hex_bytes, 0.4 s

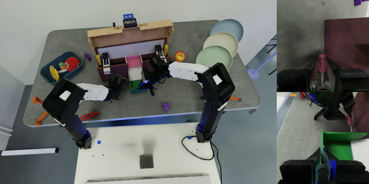R -2 755 429, -70 71 -13, -18 0 98, 4. L -151 797 493, -14 67 73, -12 -74 66, 14. Camera 819, -1 88 47, 100 1 0

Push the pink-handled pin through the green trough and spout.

800800800800800800FFF780803803800800800E7F
